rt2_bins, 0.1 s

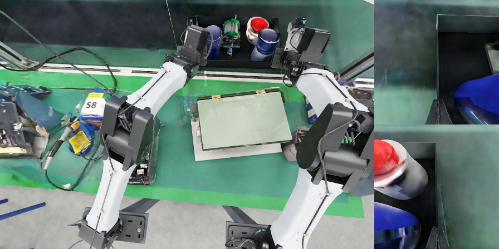R 646 -308 33, 77 0 -64, 1 -100 1, 3. L 641 21 32, 76 1 -65, 3 -100 2, 3. Camera 186 -17 626, 25 6 -97, 8 -100 -4

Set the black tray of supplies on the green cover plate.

0 128 126 135 129 126 128 255 128 128 128 130 128 128 255
